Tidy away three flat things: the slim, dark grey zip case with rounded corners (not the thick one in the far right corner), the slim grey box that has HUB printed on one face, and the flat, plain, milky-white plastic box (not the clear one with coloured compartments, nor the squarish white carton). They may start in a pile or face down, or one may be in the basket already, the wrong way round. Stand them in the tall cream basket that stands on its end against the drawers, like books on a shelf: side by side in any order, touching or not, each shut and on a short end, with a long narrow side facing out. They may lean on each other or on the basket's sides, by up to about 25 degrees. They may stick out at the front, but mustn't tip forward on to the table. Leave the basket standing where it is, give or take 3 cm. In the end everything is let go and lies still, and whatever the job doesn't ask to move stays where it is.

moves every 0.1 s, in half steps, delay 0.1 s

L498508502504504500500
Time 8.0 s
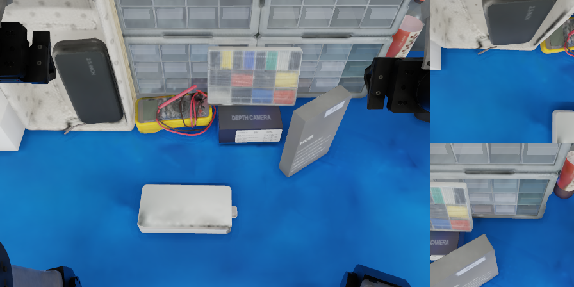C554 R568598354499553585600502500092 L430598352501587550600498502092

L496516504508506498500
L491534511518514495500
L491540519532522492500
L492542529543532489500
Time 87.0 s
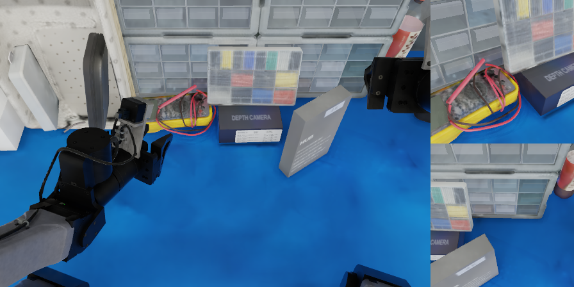C554 R568598354499553585600502500092 L476641360545528585588500453051

L584490497502518494505
L566480504504512494500
L569468508507512492505
L579464509509514491505
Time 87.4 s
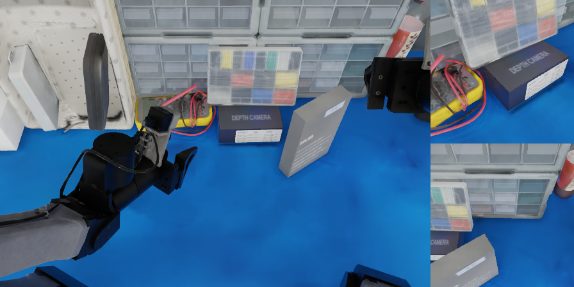C554 R568598354499553585600502500092 L487645357555531578582499443059

L592470504507518492500
L574470505505512492500
L575468507505512492500
L581470507505514492500
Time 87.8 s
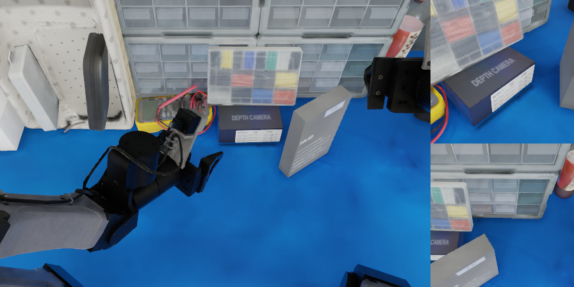C554 R568598354499553585600502500092 L499645355563530571575500433062

L594478502503520492500
L576480503503514492500
L570478502503514492500
L570476502503514492500
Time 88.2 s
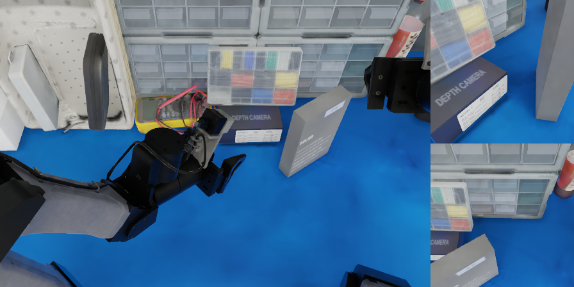C554 R568598354499553585600502500092 L510645354570530565568500427062

L572476500504516494500
L566480498502514494500
L556482499502512494500
L548484499502510494500
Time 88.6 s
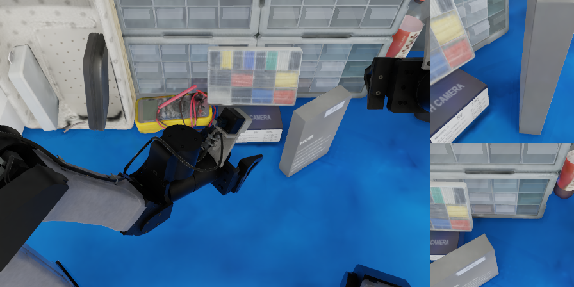C554 R568598354499553585600502500092 L517645354574529561563500423062

L544484499502510496500
L542484499502510496500
L540482500502508494500
L540486498502508496500
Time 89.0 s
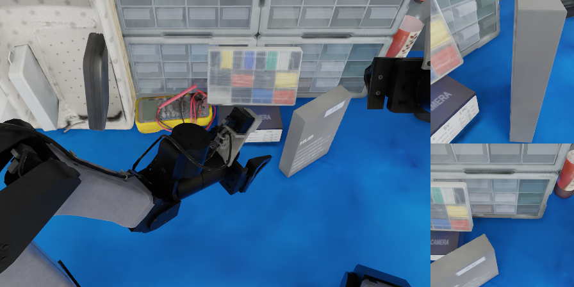C554 R568598354499553585600502500092 L521644354576529558561499420062

L540488498502508496500
L536486500502508496500
L530484502502506496500
L524484501502504496500
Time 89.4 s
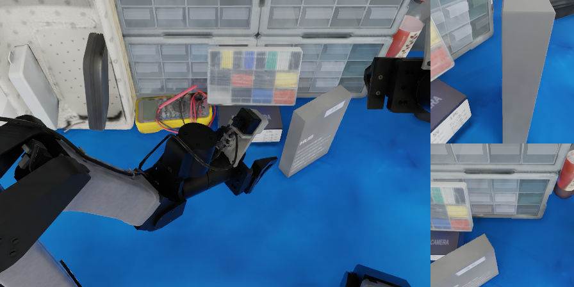C554 R568598354499553585600502500092 L524645353578529556559499419062

L524484501
L522486501
L522486501
L516488503
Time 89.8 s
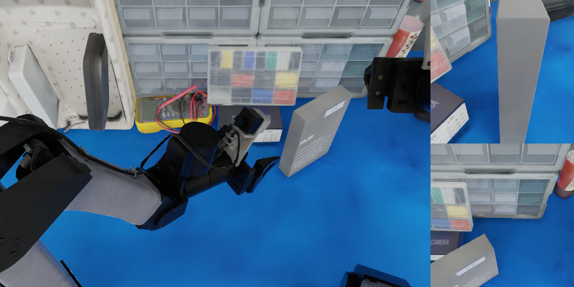C554 R568598354499553585600502500092 L525644353578528555558499418062

L508496502
hold
hold
hold
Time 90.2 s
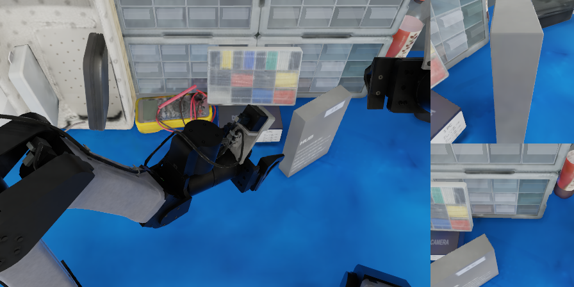C554 R568598354499553585600502500092 L527643354579527555557499418062

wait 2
L510502503
L519504509
L539508518498502502500
L552510527
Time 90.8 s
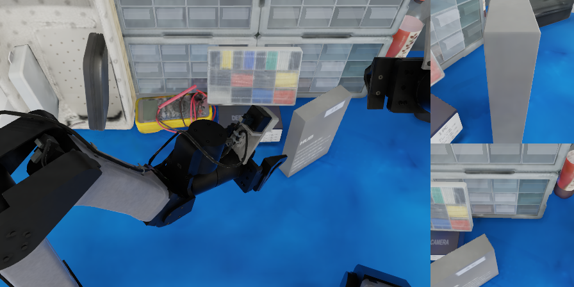C554 R568598354499553585600502500092 L529644354579528554556499417062

L558512530498500502500
L550518529496498504500
L527518520496496506500
L519518521494494506500
